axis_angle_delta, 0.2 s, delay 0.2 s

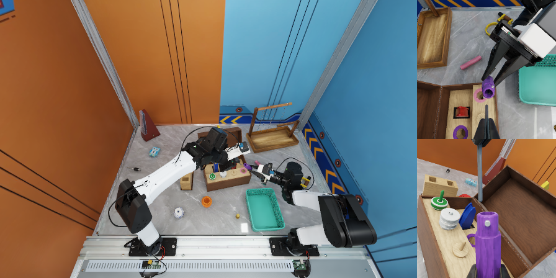R 302 -140 158, 47 88 -10, 81 -38 44, 19. L 284 -62 249, 21 -74 -64, -98 -16 -14, 3. Camera -127 59 879, 65 1 -76, 0 -100 -1

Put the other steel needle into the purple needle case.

right position: 0.0 0.0 0.0; rotation: -0.08 0.92 -0.39 0.1; gripper: 0.0
left position: -0.5 -0.7 1.3; rotation: -0.78 -0.31 -0.55 3.9; gripper: 0.0
